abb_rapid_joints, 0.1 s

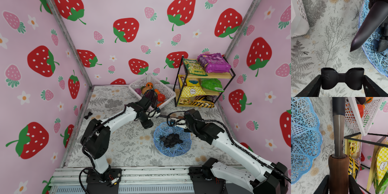R joints 34 58 46 -36 22 -60, 272 -193 177, 72 5 -69, 69 -8 72, 30. L joints -38 101 76 -45 10 26, 297 33 102, 16 -35 -92, -91 -41 0, 64. Camera -123 58 885, 63 -1 -77, -2 -100 0
T_ROB_R: MoveAbsJ [34.4,57.8,45.6,-36.1,21.8,-60.4], vmax, fine, tool0;
T_ROB_R: g_MoveTo 29.6;
T_ROB_L: MoveAbsJ [-38.2,101.2,76.1,-44.8,9.7,25.9], vmax, fine, tool0;
T_ROB_L: g_MoveTo 64.2;

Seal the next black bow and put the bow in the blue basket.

T_ROB_R: MoveAbsJ [34.4,57.8,45.6,-36.2,21.8,-60.4], vmax, fine, tool0;
T_ROB_R: g_MoveTo 11.6;
T_ROB_L: MoveAbsJ [-40.7,105.8,84.6,-46.0,11.3,25.4], vmax, fine, tool0;
T_ROB_L: g_MoveTo 52.8;
